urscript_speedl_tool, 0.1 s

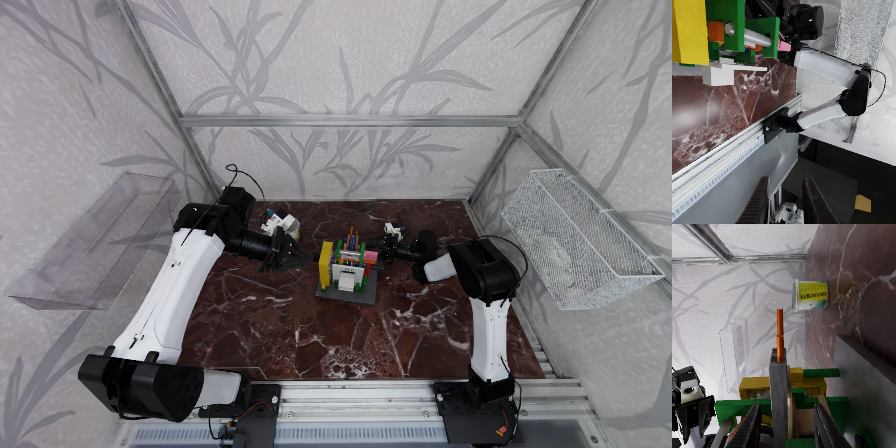R 120 691 482, -96 2 27, 1 100 -3, 38. L -72 478 289, 86 52 0, 52 -86 1, 23. Camera 800, 0 77 64, 100 0 0

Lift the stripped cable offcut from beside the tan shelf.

speedl(in_tool([0.002, 0.004, -0.002, -0.01, 0.02, 0.00]), a=5) # right
rq_move(152) # right
speedl(in_tool([0.000, 0.000, 0.000, 0.00, 0.00, 0.00]), a=5) # left
rq_move(194) # left
